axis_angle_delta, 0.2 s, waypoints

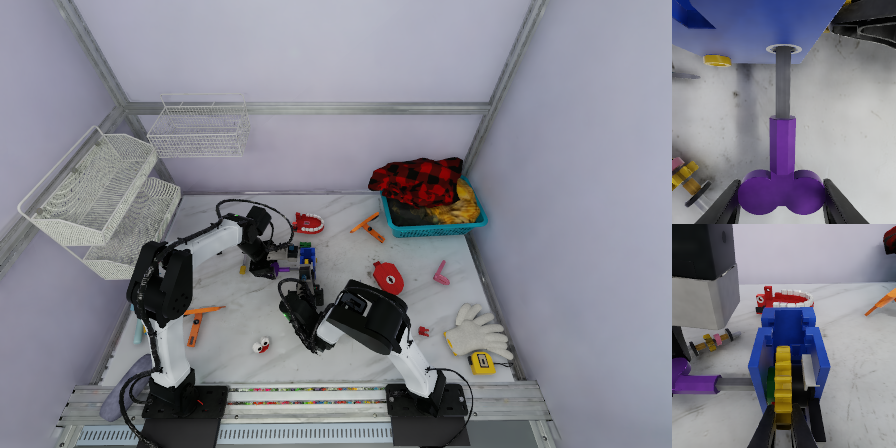R 331 15 57, 97 5 -26, 5 -100 -1, 11. L 363 125 54, 0 -27 -96, -100 -4 2, 54. Camera -105 -70 883, 62 -1 -79, -1 -100 1

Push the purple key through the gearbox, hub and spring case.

right position: -0.1 0.0 0.0; rotation: -0.76 0.26 0.59 0.3; gripper: 0.0
left position: 0.0 -1.5 0.0; rotation: 0.68 -0.72 -0.13 1.1; gripper: 1.4
